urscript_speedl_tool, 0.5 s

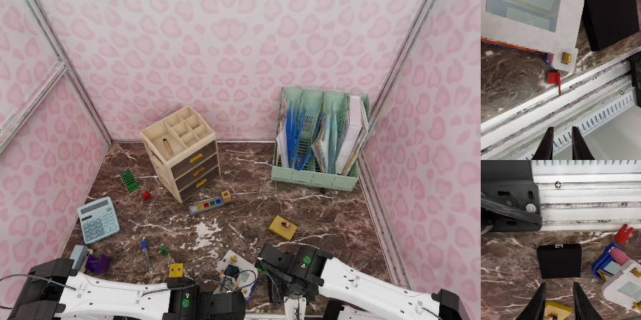R 121 794 172, -2 100 0, -100 -2 4, 32. L -33 822 130, 38 92 9, 87 -32 -37, 21. Camera 912, -1 77 63, 100 1 0

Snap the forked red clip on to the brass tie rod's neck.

speedl(in_tool([0.000, 0.000, 0.000, 0.00, 0.00, 0.00]), a=5) # right
rq_move(171) # right
speedl(in_tool([-0.002, 0.000, 0.021, 0.00, 0.01, 0.00]), a=5) # left
rq_move(199) # left
